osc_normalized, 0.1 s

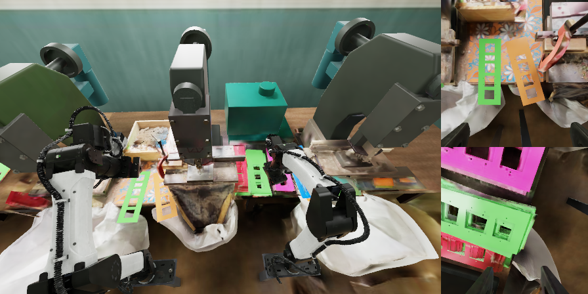R 322 -256 162, 13 -6 -99, -96 -25 -11, 46. L 271 323 357, 48 0 -88, -1 -100 0, 94. Camera -88 8 873, 66 -4 -75, -5 -100 0

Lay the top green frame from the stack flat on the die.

[0.010, 0.015, -0.067, 0.017, 0.017, -0.068, 0.09, 0.000, 0.000, 0.000, 0.000, 0.000, 0.000, -1.00]
